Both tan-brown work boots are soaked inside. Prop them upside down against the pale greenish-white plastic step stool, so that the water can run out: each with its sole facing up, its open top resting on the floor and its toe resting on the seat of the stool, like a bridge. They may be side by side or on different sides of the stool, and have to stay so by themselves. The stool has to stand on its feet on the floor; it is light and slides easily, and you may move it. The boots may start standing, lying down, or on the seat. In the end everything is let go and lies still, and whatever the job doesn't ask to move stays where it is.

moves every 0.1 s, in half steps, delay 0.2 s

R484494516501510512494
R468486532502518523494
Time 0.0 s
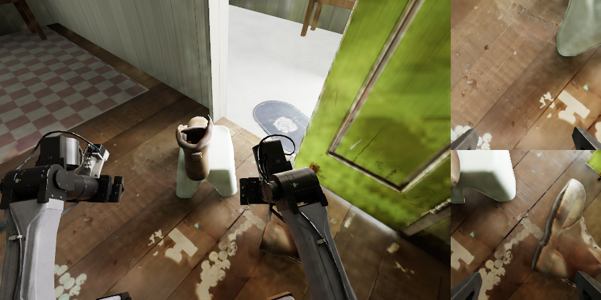C549 R529636330500587549600500500092 L416636332499587549600501499092

R454478546504528534491
R446468552507530541494
R443464552509534545491
R443462554509534545493
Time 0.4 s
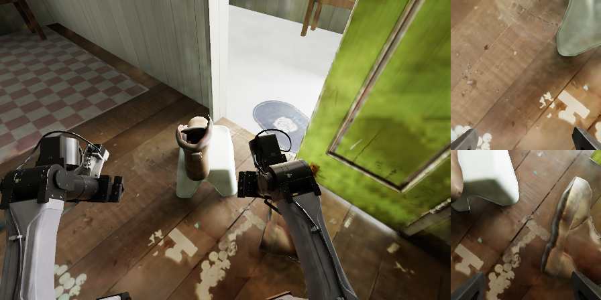C549 R526636334498588548599507491083 L416636332499587549600501499092

R441462556508534546490
R441462556509534548494
R441462556509536548491
R441460556509536548493
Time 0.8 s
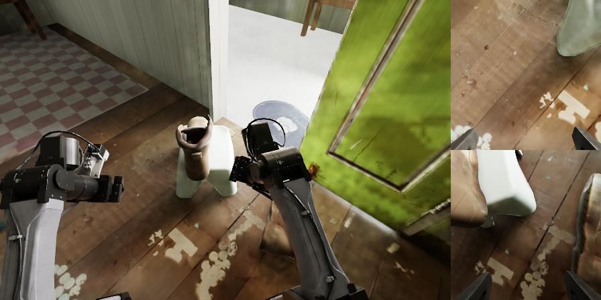C549 R518632342489586551593526476071 L416636332499587549600501499092

R439456559509534548490
R442456560507534549494
R442458560507534549491
R442458560507534549494
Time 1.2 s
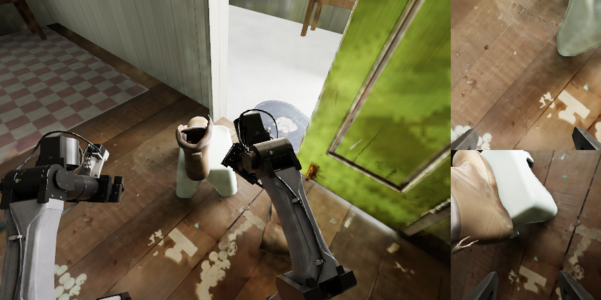C549 R511629350482582555581544461059 L416636332499587549600501499092

R439458559507534549490
R440456561507534549493
R440458561507534549490
R440458561507534549494
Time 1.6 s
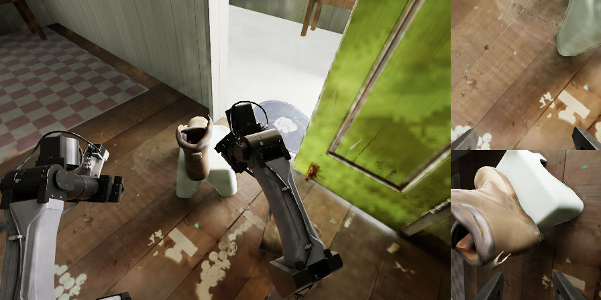C549 R503625359475576559562560450047 L416636332499587549600501499092

R437462563507532549491
R436464566507532549494
R430474568506532547500
R429480566506530544500
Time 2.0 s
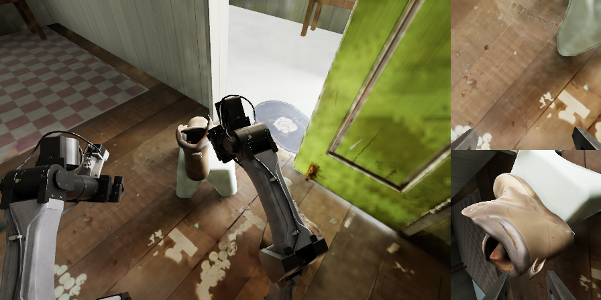C549 R494622367470570565540571442036 L416636332499587549600501499092

R441484556505526535500
R455488548507522527500
R466488543508520521500
R469490536509518516500
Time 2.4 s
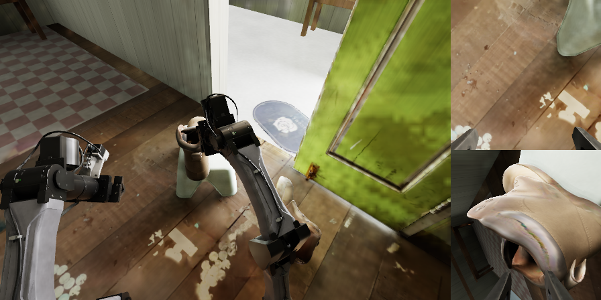C549 R484624375465566567519575437034 L416636332499587549600501499092

R471496535506514513500
R476498532507512510500
R483498529506510508500
R486496525507510507500
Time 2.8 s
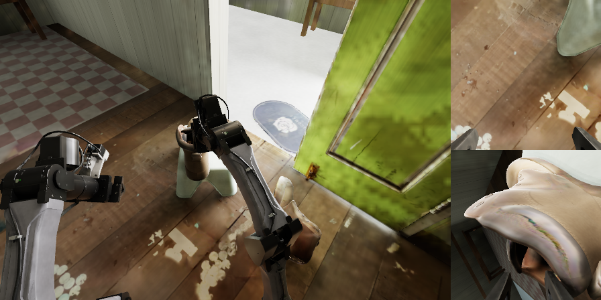C549 R479624378464563569510576436034 L416636332499587549600501499092

R484496523506510505500
R480498524506508505500
R483502524506508505500
R488496521506506505500
